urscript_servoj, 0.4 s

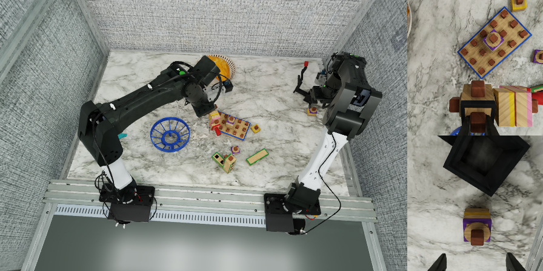R joints -20 129 111 -72 0 -19, 414 -447 70, 0 -1 -100, 0 -100 1, 54. L joints -43 97 90 -58 1 20, 291 22 192, 29 -29 -91, -88 -45 -14, 13. Camera -173 11 865, 46 3 -89, 6 -100 0
servoj([-0.3417, 2.2534, 1.9313, -1.2501, -0.0038, -0.3309]) # right
rq_move(106) # right
servoj([-0.7569, 1.6970, 1.5627, -1.0046, 0.0129, 0.3574]) # left
rq_move(220) # left

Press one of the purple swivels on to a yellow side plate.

servoj([-0.3407, 2.2534, 1.9072, -1.2249, -0.0008, -0.3314]) # right
rq_move(109) # right
servoj([-0.7571, 1.7009, 1.5616, -1.0058, 0.0123, 0.3564]) # left
rq_move(255) # left
